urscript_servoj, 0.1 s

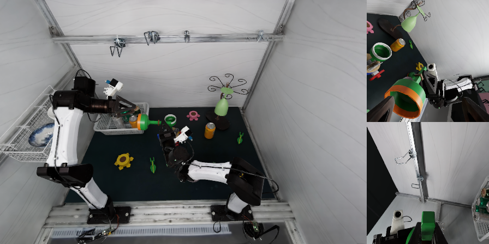R joints 62 91 52 63 44 76, 306 24 351, 92 26 28, 26 12 -96, 12. L joints -1 100 131 -89 69 3, 318 149 440, 18 -93 -31, -52 -36 77, 88. Camera -135 -60 882, 65 -1 -76, -2 -100 0
servoj([1.0771, 1.5930, 0.9055, 1.0941, 0.7753, 1.3287]) # right
rq_move(221) # right
servoj([-0.0232, 1.7512, 2.2777, -1.5511, 1.1965, 0.0474]) # left
rq_move(3) # left

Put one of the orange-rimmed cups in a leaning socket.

servoj([1.0717, 1.6039, 0.9748, 1.1766, 0.9293, 1.4778]) # right
rq_move(255) # right
servoj([-0.0193, 1.7561, 2.2782, -1.5891, 1.2300, 0.0636]) # left
rq_move(0) # left
